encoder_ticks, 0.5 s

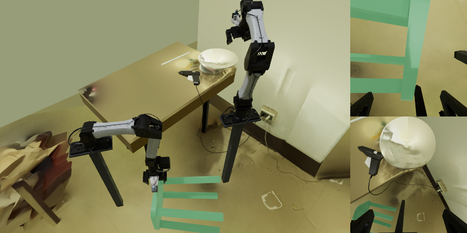R joints -13 76 98 -83 -5 -12, 278 -448 1004, 49 -1 -87, 1 -100 2, 95. L joints -102 175 72 14 7 87, -83 116 346, -13 0 -99, 17 99 -2, 95. Camera -777 97 1610, 69 -12 -72, -21 -98 -4
1902,2918,3163,1104,1990,1908,95,884,4034,2872,2204,2130,3040,95

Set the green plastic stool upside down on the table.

1902,2918,3163,1104,1990,1908,95,892,4069,2895,2188,2149,3060,95
